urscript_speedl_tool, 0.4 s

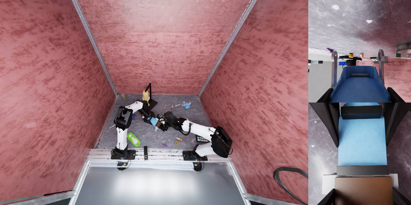R 71 759 365, -53 79 31, 51 1 86, 67. L 0 770 406, 69 60 -41, 51 1 86, 68. Camera 873, 1 77 64, 100 -1 0

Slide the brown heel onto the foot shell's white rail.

speedl(in_tool([-0.035, 0.000, 0.001, 0.00, -0.11, 0.02]), a=5) # right
rq_move(184) # right
speedl(in_tool([0.045, 0.001, -0.030, -0.02, 0.19, -0.05]), a=5) # left
rq_move(181) # left
